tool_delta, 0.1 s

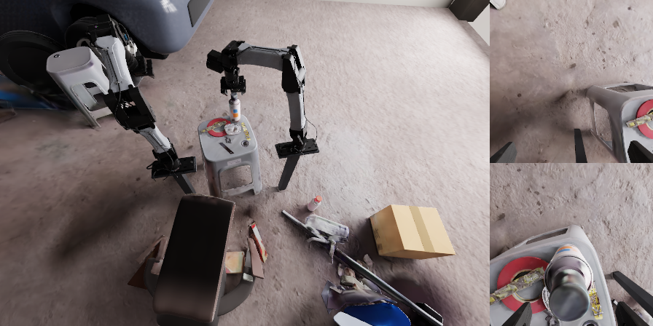R -56 633 786, 2 94 33, 100 -3 1, 71. L -441 502 731, -9 88 46, 98 0 18, 94. Camera 820, -1 86 52, 100 1 0

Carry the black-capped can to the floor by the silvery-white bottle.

R501497511501500501501 L500500500500500500501
